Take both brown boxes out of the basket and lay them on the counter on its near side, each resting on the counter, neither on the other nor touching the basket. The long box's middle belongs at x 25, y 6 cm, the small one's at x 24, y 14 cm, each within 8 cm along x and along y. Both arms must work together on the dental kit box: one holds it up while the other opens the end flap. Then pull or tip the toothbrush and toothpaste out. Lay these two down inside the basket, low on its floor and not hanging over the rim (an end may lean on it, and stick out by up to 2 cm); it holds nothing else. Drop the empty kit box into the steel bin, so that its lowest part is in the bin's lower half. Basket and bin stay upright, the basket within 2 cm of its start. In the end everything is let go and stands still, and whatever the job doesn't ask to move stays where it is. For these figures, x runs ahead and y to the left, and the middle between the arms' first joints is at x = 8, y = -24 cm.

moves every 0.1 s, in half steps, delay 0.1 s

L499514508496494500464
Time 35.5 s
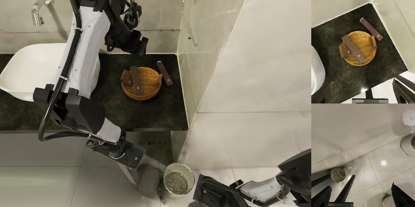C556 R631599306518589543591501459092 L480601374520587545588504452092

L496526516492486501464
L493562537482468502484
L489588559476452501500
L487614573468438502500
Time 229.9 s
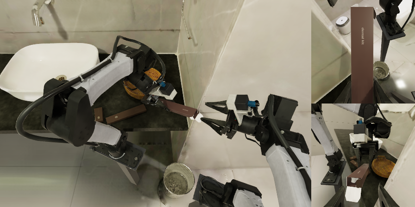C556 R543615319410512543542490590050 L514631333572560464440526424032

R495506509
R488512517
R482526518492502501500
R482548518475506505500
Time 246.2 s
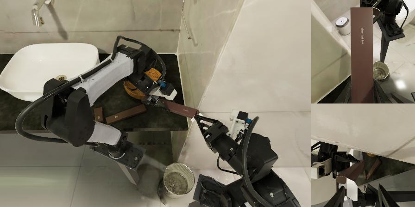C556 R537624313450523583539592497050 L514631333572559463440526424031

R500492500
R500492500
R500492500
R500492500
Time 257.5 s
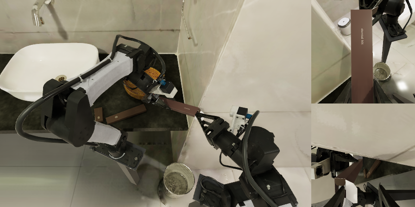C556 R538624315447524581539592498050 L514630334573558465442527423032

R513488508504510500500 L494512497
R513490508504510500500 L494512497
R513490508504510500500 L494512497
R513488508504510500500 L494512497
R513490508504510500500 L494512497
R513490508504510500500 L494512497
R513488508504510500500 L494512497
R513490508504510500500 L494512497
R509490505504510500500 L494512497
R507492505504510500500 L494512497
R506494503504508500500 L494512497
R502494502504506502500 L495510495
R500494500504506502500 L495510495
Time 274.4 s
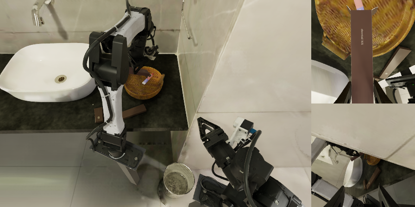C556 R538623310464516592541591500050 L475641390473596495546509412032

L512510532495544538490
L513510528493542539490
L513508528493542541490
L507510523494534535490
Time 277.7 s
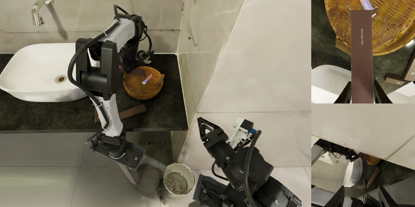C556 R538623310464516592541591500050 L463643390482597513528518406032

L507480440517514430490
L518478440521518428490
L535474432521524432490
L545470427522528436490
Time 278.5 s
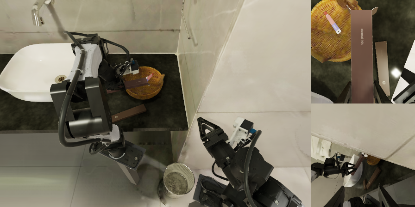C556 R538623310464516592541591500050 L466642364535592519523511403032

L592458407518546468490
L596460411516550470490
L601462420512556469490
L602462424510560469490
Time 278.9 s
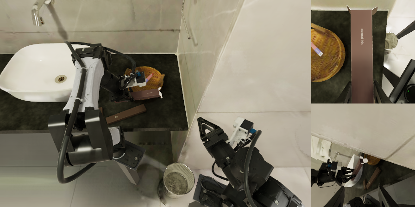C556 R538623310464516592541591500050 L480638346552585510498513401032

L603462430508562469490
L605462430506564470490
L588466440501552472490
L571466450499538476490
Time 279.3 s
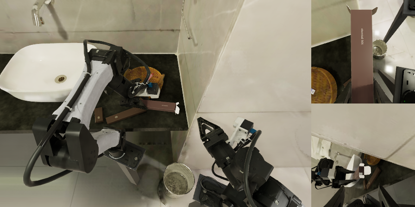C556 R538623310464516592541591500050 L493635337559580492467515407032

L546470473500520480490
L530474488500508484490
L519476496500500486490
L516476498501498488490
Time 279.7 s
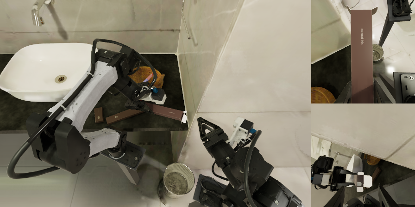C556 R538623310464516592541591500050 L498634332561578484455517412032

L514478500501498488490
L514478500501498488490
L512482499499498490490
L508484501501500492490
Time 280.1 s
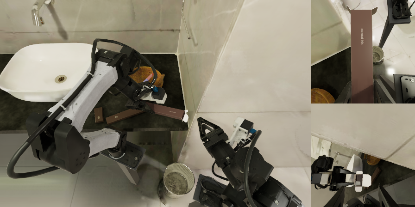C556 R538623310464516592541591500050 L499633332563576484456517412032

L506488501
L502490502
L500494502
L500496502
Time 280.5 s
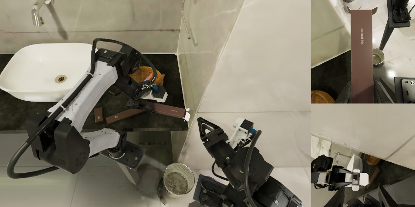C556 R538623310464516592541591500050 L500632332565574483457518412032

hold
hold
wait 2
L482506514501488504490
L465510526501476506490
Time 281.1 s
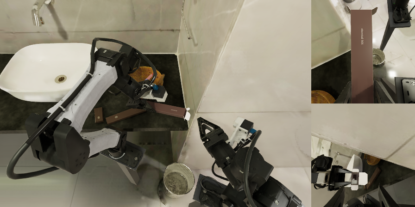C556 R538623310464516592541591500050 L500631333566574485458519411032

L440518543501460510490
L423528553500450514490
L414534558498446516490
L412540556496446518490
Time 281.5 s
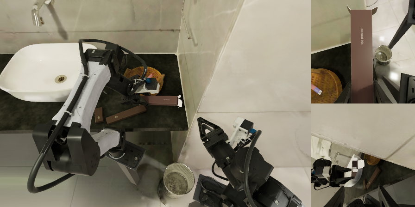C556 R538623310464516592541591500050 L490632343565576507485522404032

L418544556492446519490
L421546565490444519490
L429544570486438518490
L432546574480434518490
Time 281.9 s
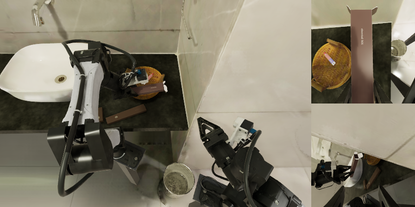C556 R538623310464516592541591500050 L478634356553580529510528404032

L438546577475432519490
L440544581473428521490
L445536582474432529490
L447524582477436535490
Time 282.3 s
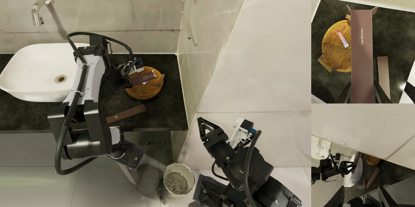C556 R538623310464516592541591500050 L472638368539586535533522408032

L452518579480442548490
L454520575479448558490
L459518569478458566490
L458514561479464572490
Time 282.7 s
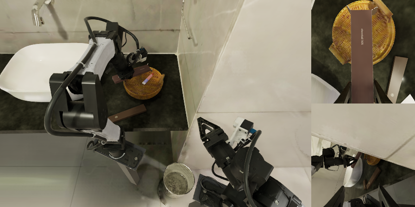C556 R538623310464516592541591500050 L470640383508596528548521415032

L463512554484476577490
L468508548490486577490
L473504541496498580490
L477502535498508580490
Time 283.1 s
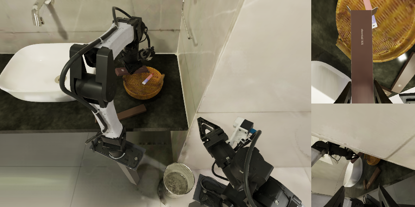C556 R538623310464516592541591500050 L470642391475595519542528414031

L482500532500518579490
L484496532502524579490
L486490533505532575490
L490486533505538573490
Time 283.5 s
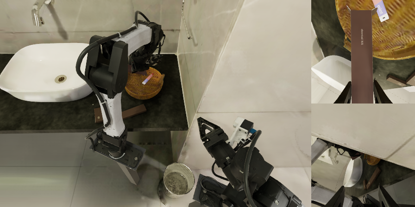C556 R538623310464516592541591500050 L472643395448582523519538409031

L490482531506544567490
L489490525504546567490
L483496510504546565490
L480488502507548561490
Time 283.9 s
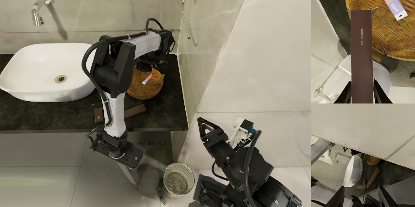C556 R538623310464516592541591500050 L474644402439566544488547412031

L475478491509548556490
L472472484511548556490
L471482476504540553490
L471496472493530554490
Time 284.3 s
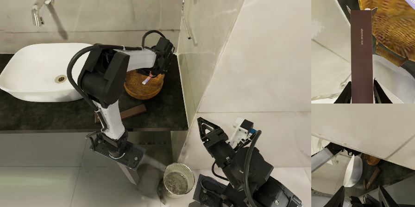C556 R538623310464516592541591500050 L474641405445548568461557428031

L475504475489518543490
L479506477488508533490
L480502481493500523490
L482500484498498516490
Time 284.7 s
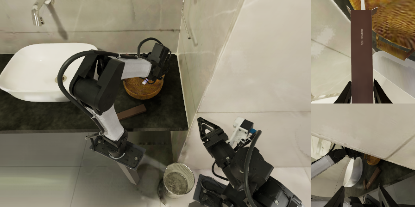C556 R538623310464516592541591500050 L473641404446544572447548430031

L482500484498496514490
L482502482499494512490
L485500488501494510490
L489502491499496506490
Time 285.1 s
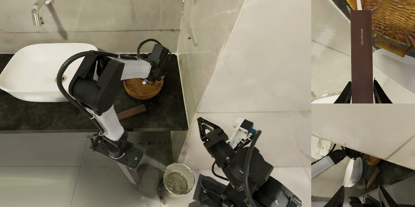C556 R538623310464516592541591500050 L472641403444542571446546430031

L495502493
L498500498
hold
hold
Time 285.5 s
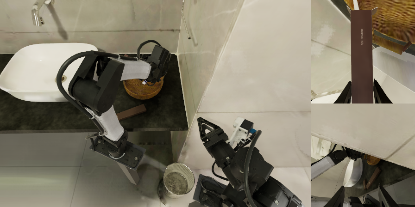C556 R538623310464516592541591500050 L471641402442541571445545429031

hold
L499502496499488490490
L499502490498476482490
L505496495502464470490
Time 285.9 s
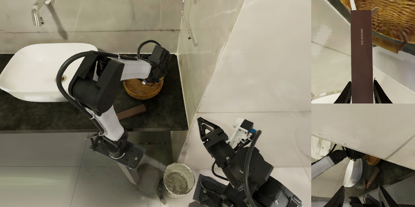C556 R538623310464516592541591500050 L470641400440543567448542426031

L508504499505456462490
L512508503511450457490
L516510504516448452490
L518510504516446450490
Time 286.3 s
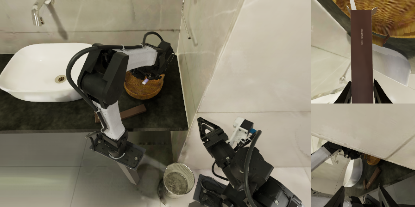C556 R538623310464516592541591500050 L468640395431553550467539414031

L516512504517444448490
L518516502515444447490
L512522498510442449490
L513526496506444450490
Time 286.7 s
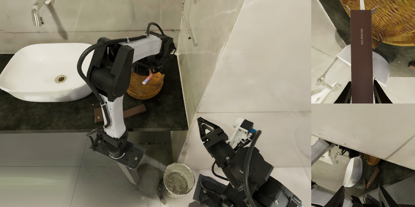C556 R538623310464516592541591500050 L470639393433566533501546411031

L515528494504444450490
L515530490502446452490
L518530488500446452490
L518530488500446452490
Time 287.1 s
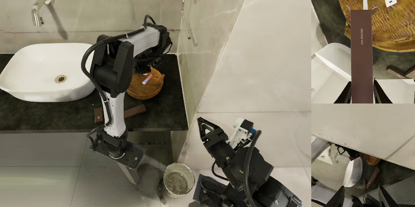C556 R538623310464516592541591500050 L471641389441579517533542416031

L518530488498448451490
L520528486496448451490
L522526485496450451490
L526524485496450451490
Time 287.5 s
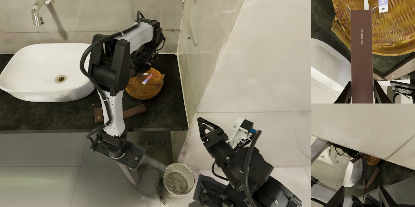C556 R538623310464516592541591500050 L471644386456590503560532426031

L526520485496450451490
L526514483494450449490
L527510481494452449490
L527506479496454451490
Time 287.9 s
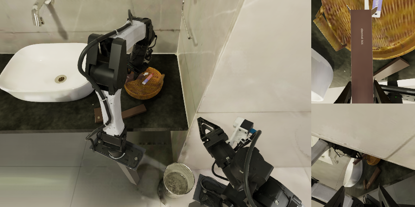C556 R538623310464516592541591500050 L473647383476597492580515443031

L527506477496456453490
L524504483496470463490
L521504493499480476490
L518502500500488484490
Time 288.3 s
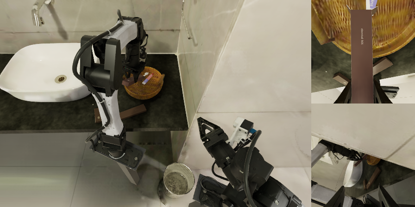C556 R538623310464516592541591500050 L475648380493599487590501456031

L514500504501492488490
L512500503501494490490
L509500505501494490490
L505500505501494494490
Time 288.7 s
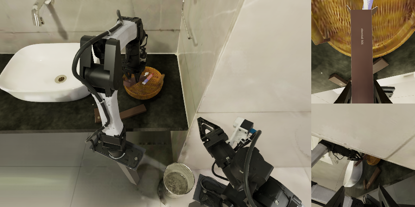C556 R538623310464516592541591500050 L476648380496599487590498457031

L504500502
hold
hold
hold
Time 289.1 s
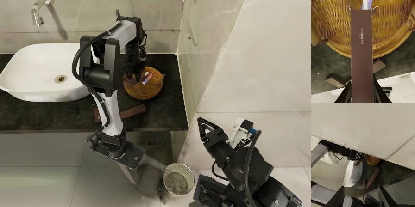C556 R538623310464516592541591500050 L477648380498599487591497459031

hold
L496496487502502500490
L491492473504502499490
L487494458504500499490
L485498456506500499490
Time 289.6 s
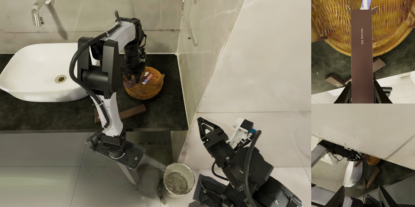C556 R538623310464516592541591500050 L476647376499599490591497460031

L485508456506502499490
L483514456504502499490
L483514456504502497490
L483516456504504497490
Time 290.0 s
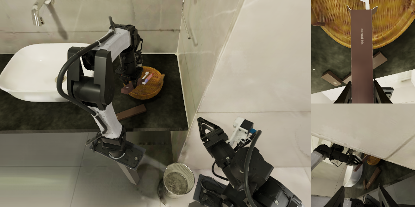C556 R538623310464516592541591500050 L473648370500600494592498461031

L490510470502506498490
L496508483500506500490
L499506494498506500490
L499506496498506500490
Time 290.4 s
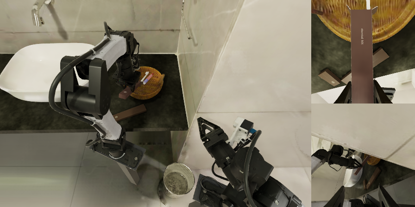C556 R538623310464516592541591500050 L472649366501600497592498461031

L500506496498506500490
L500506496498506502490
L500504496
hold
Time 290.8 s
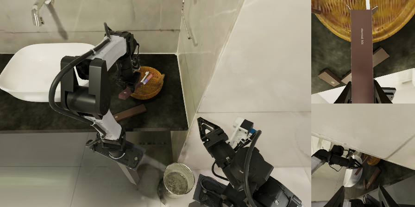C556 R538623310464516592541591500050 L472649366502600497592497460031

hold
hold
hold
hold
